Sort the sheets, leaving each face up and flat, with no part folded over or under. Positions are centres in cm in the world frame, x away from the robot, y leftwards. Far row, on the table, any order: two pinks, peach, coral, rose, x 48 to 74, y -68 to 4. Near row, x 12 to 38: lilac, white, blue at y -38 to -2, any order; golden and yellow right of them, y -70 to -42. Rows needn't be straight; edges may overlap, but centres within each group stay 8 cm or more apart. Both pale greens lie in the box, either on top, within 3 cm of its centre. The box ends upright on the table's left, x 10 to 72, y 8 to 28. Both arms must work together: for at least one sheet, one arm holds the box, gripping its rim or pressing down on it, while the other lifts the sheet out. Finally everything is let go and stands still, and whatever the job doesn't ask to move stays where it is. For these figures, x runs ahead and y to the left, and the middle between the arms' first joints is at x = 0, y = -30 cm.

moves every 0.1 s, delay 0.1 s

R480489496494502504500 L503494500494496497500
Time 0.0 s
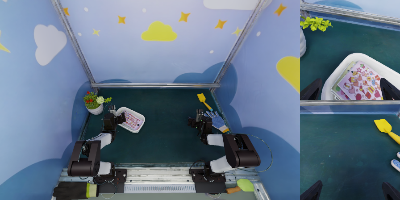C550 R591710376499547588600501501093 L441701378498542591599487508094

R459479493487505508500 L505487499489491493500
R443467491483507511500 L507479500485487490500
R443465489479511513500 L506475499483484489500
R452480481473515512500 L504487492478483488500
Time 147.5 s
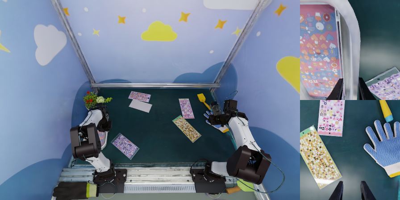C550 R609690357495590544600501510028 L422716346492600498599509512025

L493475505501502491500
L489473504502502490500
L484486500501502489495
L482498496500503490495
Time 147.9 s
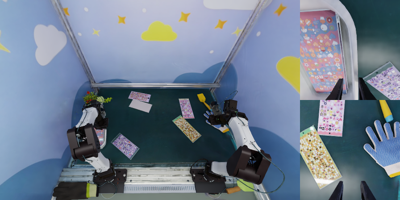C550 R609690357495590544600501510028 L417708348499600501599501513024

L489512497499503491500
L496523500499504492500
L501522504499504494500
L504518505500503495500
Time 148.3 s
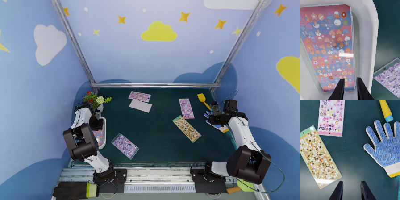C550 R609690357495590544600501510028 L413710346504600500599496512021

L504512505500502496500
L504510504500501497500
L503510503
L503510503
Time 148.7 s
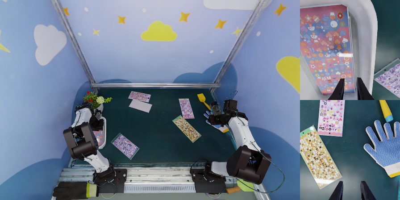C550 R609690357495590544600501510028 L413711346505600500599495510021

L503509502
L502506501
L501503501
hold
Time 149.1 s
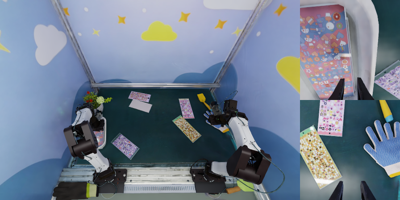C550 R609690357495590544600501510028 L414713347507600500599493510021

hold
hold
hold
L499507497499496504500
L498514495499492507500
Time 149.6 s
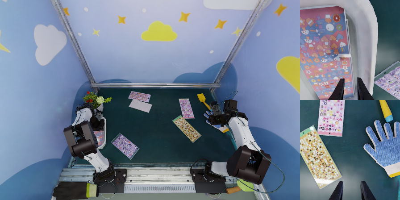C550 R609690357495590544600501510028 L414714347508600500599492510021

L496516494499490509500
L494511499500491509500
L492504504502493508500
L492501506503495507500
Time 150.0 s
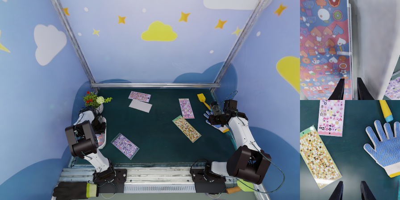C550 R609690357495590544600501510028 L415720344505600497599496516021

L494500504502496506500
L495498503502497505500
L496497502501498504500
L496496502501498503500
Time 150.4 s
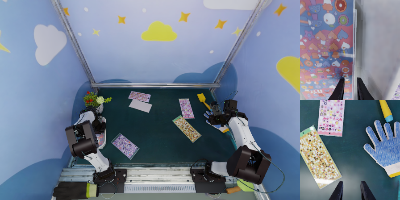C550 R609690357495590544600501510028 L414721345502600498598498518021

L496496501501498503500
L496496501501498503500
L497496501501498503500
L498496501
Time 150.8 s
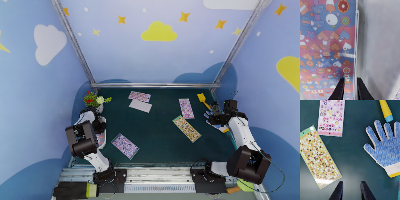C550 R609690357495590544600501510028 L414721345501600498598499520021

L499496501
L499496501
L500497501
hold
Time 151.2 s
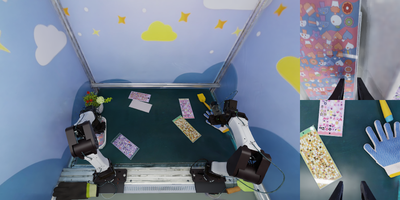C550 R609690357495590544600501510028 L413720345499600499598501520021

hold
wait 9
L500499500500501500494
L500498500500501500494
L500498500500501500490
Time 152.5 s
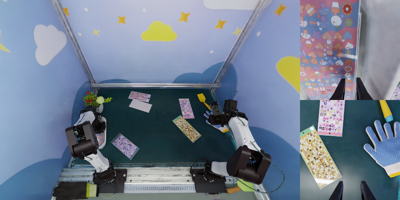C550 R609690357495590544600501510028 L413720345499600499598501520017

L500498500500501500491
L500498500500501500493
L500498500500500500495
L500498500500500500495
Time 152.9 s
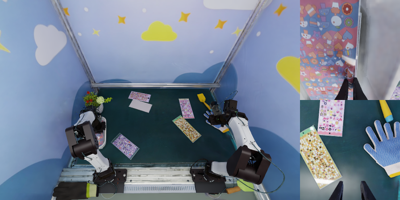C550 R609690357495590544600501510028 L413720345499600499598501520009

L500499500500500500495
L500499500499500500504
hold
hold
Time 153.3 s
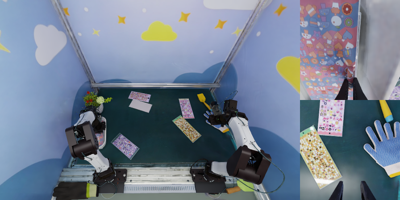C550 R609690357495590544600501510028 L413719345499600499598501520009

hold
hold
hold
hold
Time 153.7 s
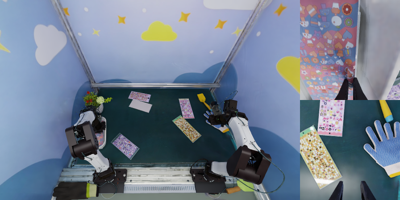C550 R609690357495590544600501510028 L413719345499600499598501520009

hold
hold
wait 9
L500496501
L500492501
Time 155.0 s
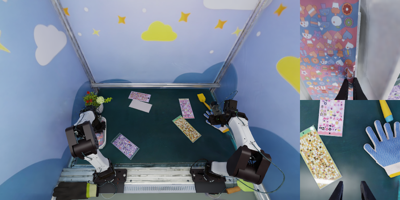C550 R609690357495590544600501510028 L413719345499600499598501520009

L499487500
L499483498
L498478497
L497474497
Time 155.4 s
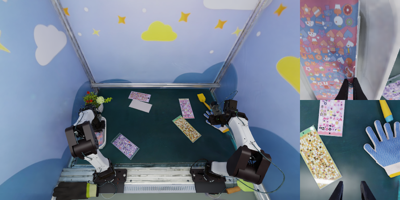C550 R609690357495590544600501510028 L413716346499600498598501520009

L497479497
L498485497
L499490496
L499491497
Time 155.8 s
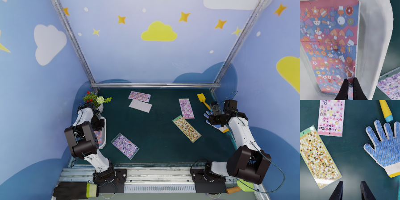C550 R609690357495590544600501510028 L413713346499600497598501520009

L499491497
L499492497
L500496498
hold
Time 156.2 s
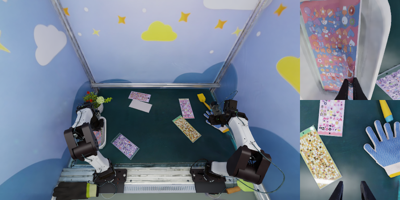C550 R609690357495590544600501510028 L412710345499600499598502520009

hold
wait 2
L495488499
L490475497
L487464497
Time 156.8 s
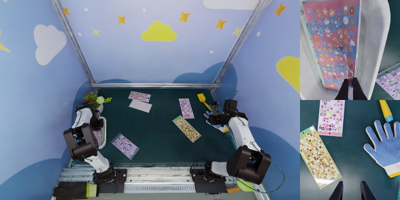C550 R609690357495590544600501510028 L411709345499600499598502520009

L489459495
L496457494
L501455495
L510459497499500498500
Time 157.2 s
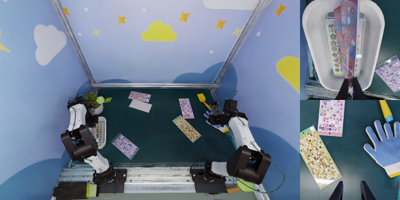C550 R609690357495590544600501510028 L407695346498600501598502521009

L518464498498499498500
L533479502497495496500
L547489509497492495500
L556499514498488494500
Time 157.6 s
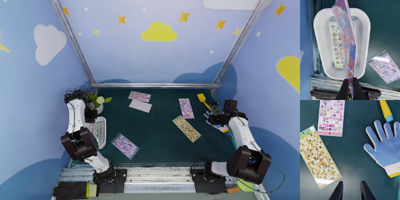C550 R609690357495590544600501510028 L412684348497600502598502520009

L558503518499484494500
L558505521500481494500
L557506523501480494500
L556508526501480494500
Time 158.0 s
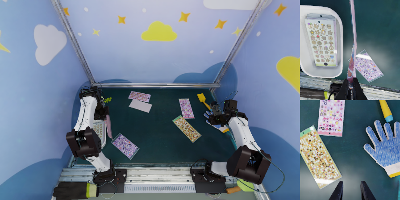C550 R609690357495590544600501510028 L430683352501600502596498527009

L556510528501480494500
L557511531502480494500
L557512531502480494500
L557512532503480493500
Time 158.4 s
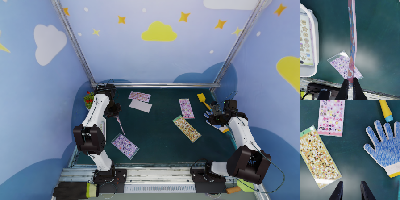C550 R609690357495590544600501510028 L448684359505600503592494539009

L557513533504480493500
L557514533505480492500
L558515534505481492500
L558516535506481492500
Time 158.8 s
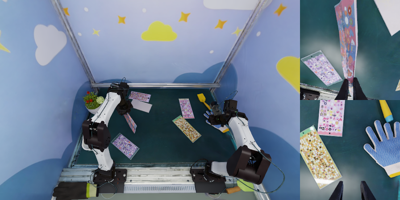C550 R609690357495590544600501510028 L466686366510599508585487551009

L558516536506482491500
L558517536506482491500
L559516537507482491500
L559516537507482491500
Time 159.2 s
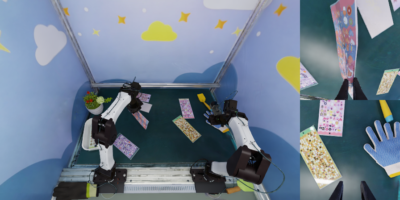C550 R609690357495590544600501510028 L486690375516597516575478562009

L560516536507483491500
L559517536507483491500
L558518536507483492500
L553519535507483493500
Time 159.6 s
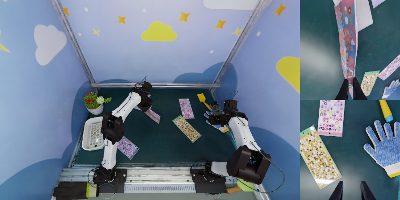C550 R609690357495590544600501510028 L502693383521595523566469568009

L549520534507484493500
L535524529505487495500
L524527527504490497500
L518528528505493497500
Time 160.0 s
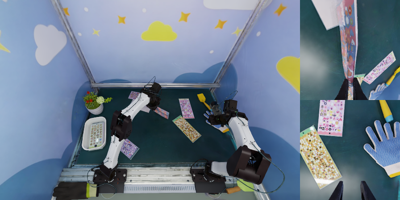C550 R609690357495590544600501510028 L517698391524592530556462573009

L519528530506495497500
L521527533507497496500
L523527535508497495500
L523529534508497495500
